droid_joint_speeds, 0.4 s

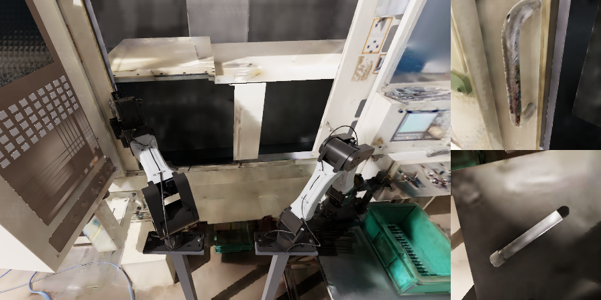R joints -57 115 36 -5 -16 -48, 184 -391 43, 29 6 -96, -11 -99 -10, 18. L joints 32 54 55 -17 -6 -2, 281 387 480, 77 59 -26, 61 -79 0, 44. Camera -405 5 903, 78 1 -63, 1 -100 -1

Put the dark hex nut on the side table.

[0.01, 0.20, -0.01, 0.23, -0.02, 0.01, 1.00, 0.00, 0.00, 0.00, 0.00, 0.00, 0.00, 0.53]
